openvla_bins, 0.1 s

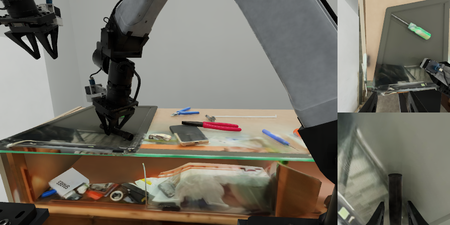R -157 46 495, -26 86 44, 55 -24 80, 34. L -318 -151 452, 4 77 64, 100 1 -7, 45. Camera 205, -1 -96 -27

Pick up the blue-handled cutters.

128 123 126 128 128 128 95 128 128 128 128 128 128 124
